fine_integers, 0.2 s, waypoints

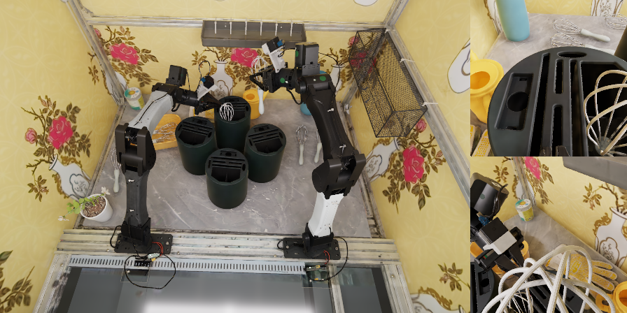R 473 -87 388, 52 78 -36, 78 -60 -17, 45. L 494 55 224, 15 -90 -41, -99 -15 -4, 2. Camera -199 -27 941, 53 1 -85, 3 -100 1
47300,-8725,38833,-20033,-8477,-12438,4540,49411,5533,22420,16336,-14457,11021,169

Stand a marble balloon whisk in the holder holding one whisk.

46772,-5312,42912,-17509,-9228,-14092,0,49043,5687,19906,17116,-14230,10272,137
